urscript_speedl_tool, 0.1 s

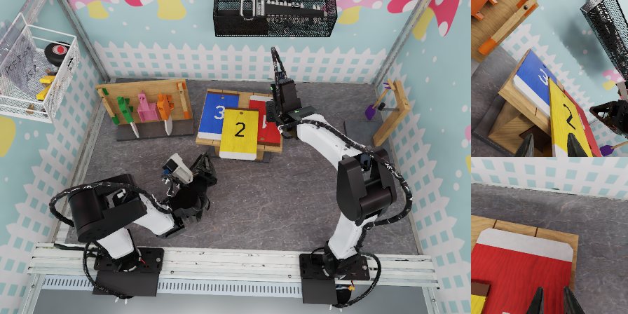R 142 751 611, -1 65 76, 100 -6 7, 18. L -94 759 420, 14 -1 99, 61 -78 -9, 29. Camera 922, 0 87 48, 100 0 0

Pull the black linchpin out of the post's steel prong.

speedl(in_tool([-0.001, 0.082, -0.018, -0.11, 0.12, 0.07]), a=5) # right
rq_move(207) # right
speedl(in_tool([-0.053, 0.006, -0.035, -0.01, -0.03, -0.22]), a=5) # left
rq_move(176) # left
